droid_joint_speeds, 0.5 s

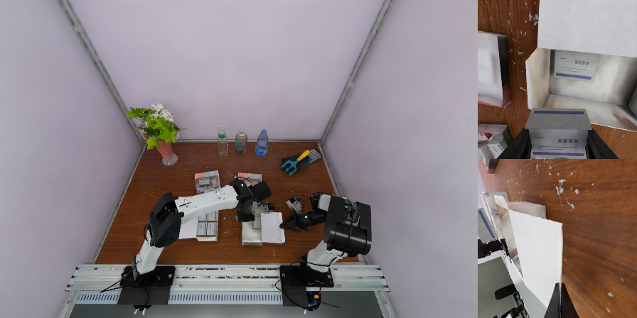R joints -17 94 38 -56 -47 -27, 187 -241 51, -1 76 -64, -1 -64 -76, 1. L joints -62 122 104 -64 -6 25, 223 -79 99, 16 -8 -98, -99 -7 -15, 47. Camera -120 -47 889, 64 0 -77, 0 -100 0

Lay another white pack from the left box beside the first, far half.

[0.00, 0.00, 0.00, 0.00, 0.00, 0.00, 1.00, -0.04, 0.02, -0.02, 0.05, 0.01, 0.08, 0.70]
